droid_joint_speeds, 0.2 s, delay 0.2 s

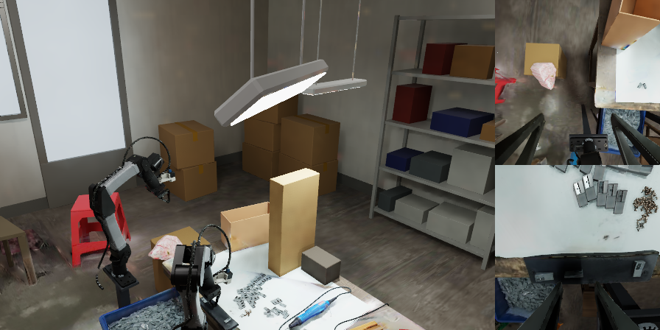R joints 45 78 45 -51 8 48, 177 -166 50, 17 -2 -99, -6 -100 1, 45. L joints 12 77 97 -83 6 12, 276 354 296, 46 0 -89, -2 -100 -1, 93. Camera -526 -1172 1089, 62 70 -35, 75 -67 0

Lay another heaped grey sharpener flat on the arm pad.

[-0.28, 0.46, 0.42, -0.44, -0.37, -0.28, 0.52, 0.00, 0.00, 0.00, 0.00, 0.00, 0.00, 0.00]
